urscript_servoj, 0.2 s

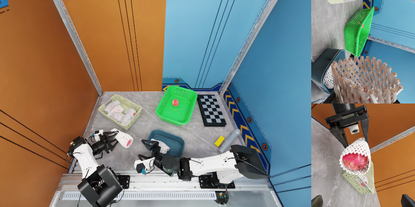R joints 87 85 43 35 32 -54, 116 123 221, 58 81 -12, 48 -22 85, 93. L joints 45 58 37 -75 77 -6, 201 273 192, 67 -71 -23, 31 -1 95, 55. Camera -135 50 879, 65 0 -76, 0 -100 0
servoj([1.5117, 1.4762, 0.7513, 0.6140, 0.5593, -0.9454]) # right
rq_move(16) # right
servoj([0.7870, 1.0159, 0.6486, -1.3132, 1.3422, -0.1097]) # left
rq_move(115) # left

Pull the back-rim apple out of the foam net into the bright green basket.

servoj([1.5118, 1.5117, 0.7445, 0.6542, 0.5569, -0.9525]) # right
servoj([0.7911, 1.0124, 0.6423, -1.3673, 1.3932, -0.0923]) # left
rq_move(213) # left
